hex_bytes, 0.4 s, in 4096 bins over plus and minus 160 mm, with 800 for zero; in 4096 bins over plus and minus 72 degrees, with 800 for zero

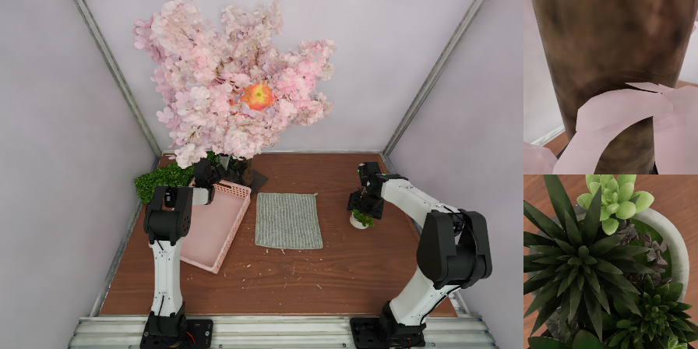R 378 738 423, 14 97 19, 92 -6 -39, 67. L -78 660 619, 80 0 60, 60 -3 -80, 53. Camera 797, 0 77 64, 100 0 0

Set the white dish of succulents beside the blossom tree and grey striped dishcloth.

4BE55C7038F380553FB6A8408128057FA80A81CDD3
